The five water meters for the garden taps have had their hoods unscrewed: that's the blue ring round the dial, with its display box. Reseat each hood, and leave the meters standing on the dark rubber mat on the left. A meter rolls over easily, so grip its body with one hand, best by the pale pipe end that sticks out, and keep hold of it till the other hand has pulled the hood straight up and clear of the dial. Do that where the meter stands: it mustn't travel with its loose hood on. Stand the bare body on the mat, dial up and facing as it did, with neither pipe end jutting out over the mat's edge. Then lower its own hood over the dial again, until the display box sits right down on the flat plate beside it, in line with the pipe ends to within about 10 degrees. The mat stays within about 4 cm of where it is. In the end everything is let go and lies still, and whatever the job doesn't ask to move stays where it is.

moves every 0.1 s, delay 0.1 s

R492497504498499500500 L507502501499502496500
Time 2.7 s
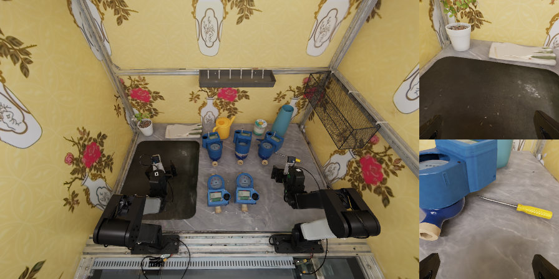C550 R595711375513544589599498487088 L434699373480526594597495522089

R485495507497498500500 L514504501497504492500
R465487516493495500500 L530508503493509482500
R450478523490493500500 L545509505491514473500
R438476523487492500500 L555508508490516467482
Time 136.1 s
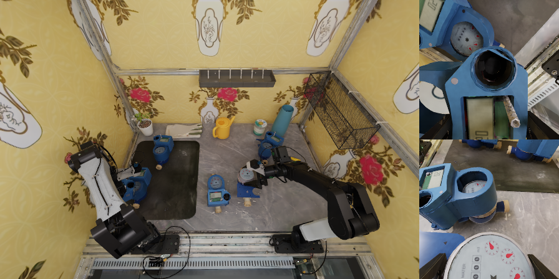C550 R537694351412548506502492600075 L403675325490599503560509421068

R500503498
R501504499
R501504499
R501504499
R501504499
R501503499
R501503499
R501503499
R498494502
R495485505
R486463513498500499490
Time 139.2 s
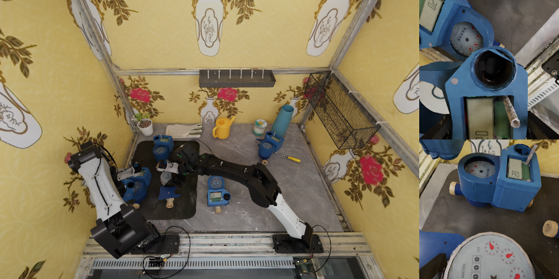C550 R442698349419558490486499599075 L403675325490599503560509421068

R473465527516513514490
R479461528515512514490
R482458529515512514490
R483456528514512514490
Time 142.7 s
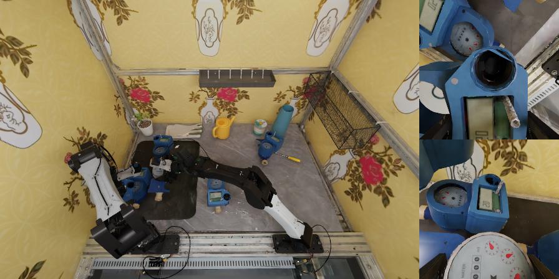C550 R433692355413548507498483599075 L403675325490599503560509421068

R501543500
R500542501
R498539501
R496531503
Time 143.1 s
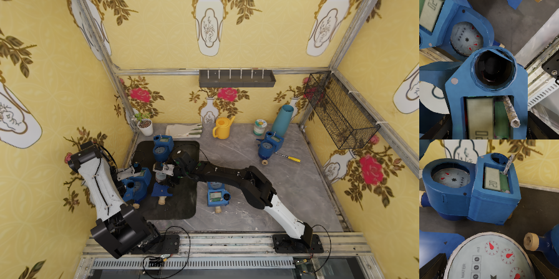C550 R435701354414550507498484599075 L403675325490599503560509421068

R495529503
R496533503
R498540502500501496490
R499544501499501495490
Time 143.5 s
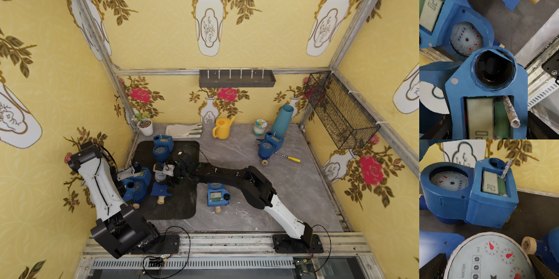C550 R434700355412546508499481598075 L403675325490599503560509421068

R499548501499501494490
R499548501499501494490
R500548500499501494490
R500547500499501494514
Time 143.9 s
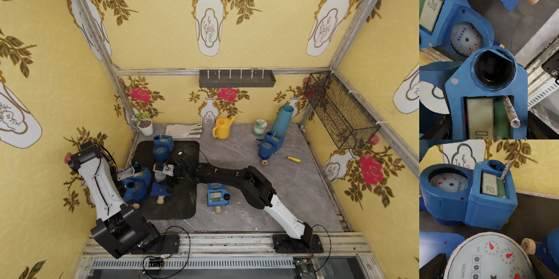C550 R434700355411545508499481598075 L403675325490599503560509421068

R500546500499501493514
R501546500498501493512
R508566497494502484500
R513580495491502479500
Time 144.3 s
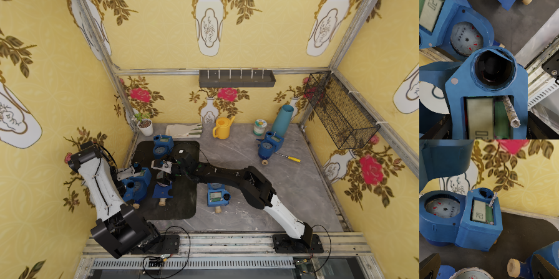C550 R430691357406532511502474596087 L403675325490599503560509421068

R513581494490502479500
R513579494490501479500
R514573494490501480500
R516558494491501482500
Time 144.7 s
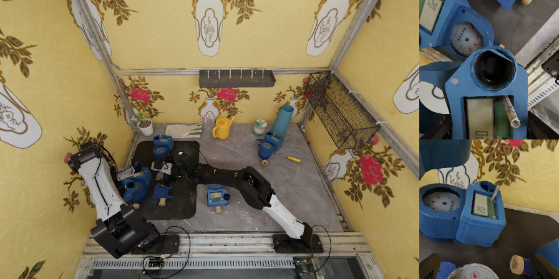C550 R430697357407536511502475597087 L403675325490599503560509421068

R517534495494500487500
R518508495496500492500 L503500502503506496490
R521494496497500494500 L507499505506511493490
R526480496498500495500 L518499509510520488490
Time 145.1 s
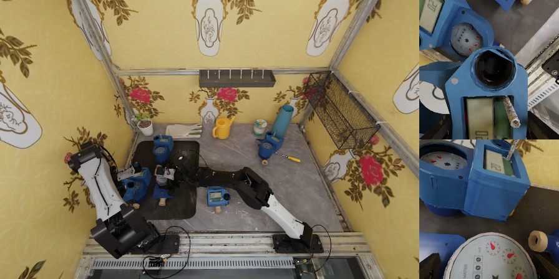C550 R434710355412546510500480598087 L403675325491600504559509419068

R529466495498499497500 L528499512513526484490
R534459495498499498500 L543502514514532481490
R537457495 L555505514514535480490
R549455495 L562510515510534481490
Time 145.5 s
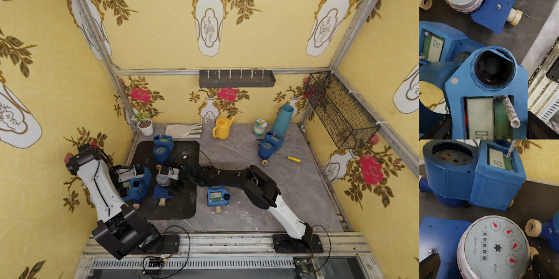C550 R441704354413548510500480598087 L410676328505599514540511409068

R558454495 L566513517507532483490
R561454494498498498500 L556515518502524487490
R558454492498498499500 L544516519499517490490
R548463491498497499500 L527514518498510494490
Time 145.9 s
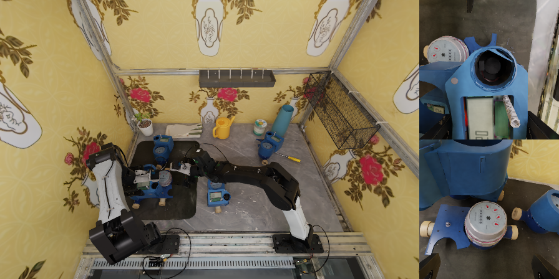C550 R457691354413547511502479598087 L428681332523596513509511401068

R541474489497497498500 L517514516497505496490
R527489490496497496500 L509509511498501496490
R518498491495497495500 L506505506498499497490
R512501492495498496500 L505502502499499497490
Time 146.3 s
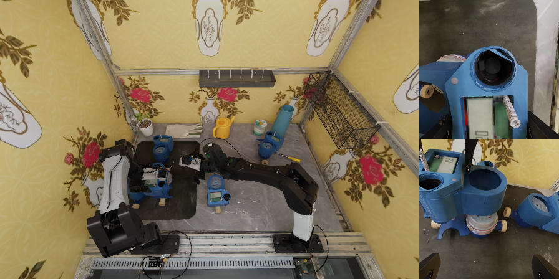C550 R466682353412545512502478598087 L432684337525596509501509400068

R511501493496498496500 L505501500498499497490
R510500494496498497500 L505501500498499497490
R510499494496498497500 L505501500498499497490
R509498495497499497500 L504501500498499497490
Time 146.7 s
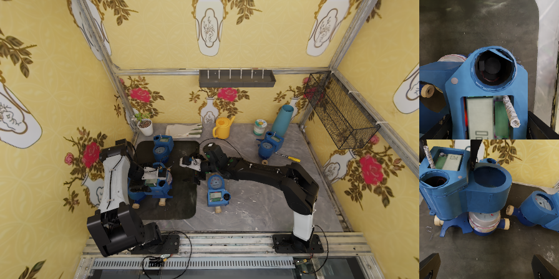C550 R467683353412547510500479598087 L433685337525596509502509400068

R507497496498499498500 L504500499499500497490
R504499497 L503499499
R502502498 L503499499
R501503500 L502499498
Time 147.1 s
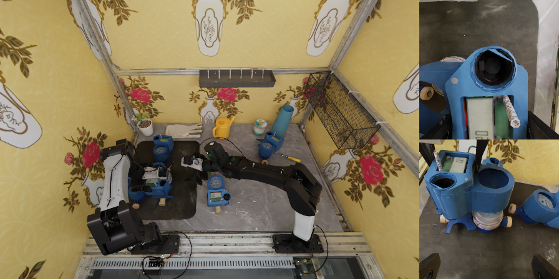C550 R469682351413548508499481598087 L433685338527596509503508400068

R501502500
R500501501
hold
hold
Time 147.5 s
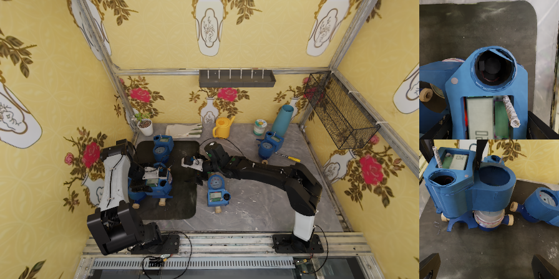C550 R469683351413549508498482598087 L434685337528596508503508400068

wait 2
L501503503503500500490
L502505506507499500490
L502509507507499500490
L501509508507499501490
L500508509505499501490
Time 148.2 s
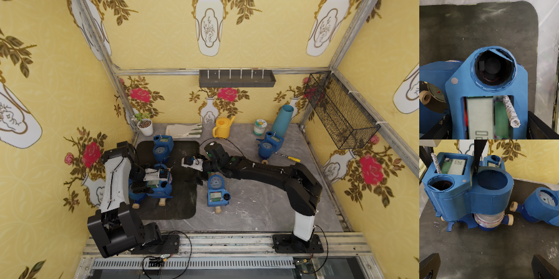C550 R469683351413549508498482598087 L435687337529595510503509400068

L499508509504500501490
L499508508503500500490
L499509507
L500511506
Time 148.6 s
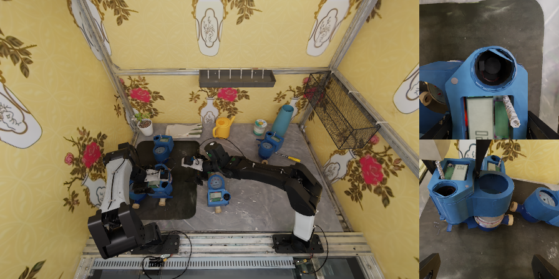C550 R469682351413549508498482598087 L435689338529595511503511401068

L499512506
L499512507
L499511507
L499509507
